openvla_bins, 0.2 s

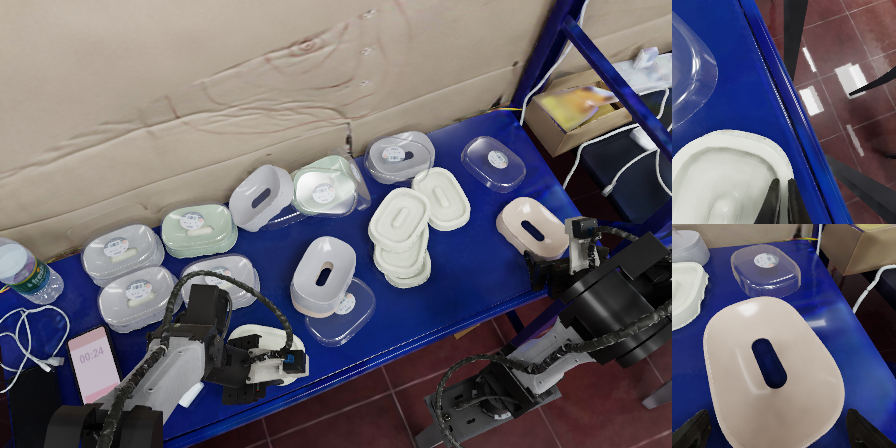R 397 51 977, -20 -51 84, 98 -18 13, 92. L -98 254 881, 57 38 73, 0 89 -46, 8. Camera 922, 0 -46 -89

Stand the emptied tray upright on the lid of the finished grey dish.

128 125 117 130 129 127 255 128 125 119 129 128 128 0
